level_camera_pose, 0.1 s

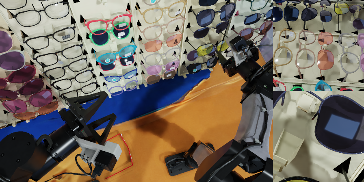R 304 560 369, -34 29 90, 79 -42 44, 61. L -68 429 118, 72 16 67, 14 92 -37, 80. Camera 801, 0 94 35, 100 0 0
R576640342466529590579458544061 L483607279572516567514592463080

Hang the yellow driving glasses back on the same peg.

R576640344467528590580457542054
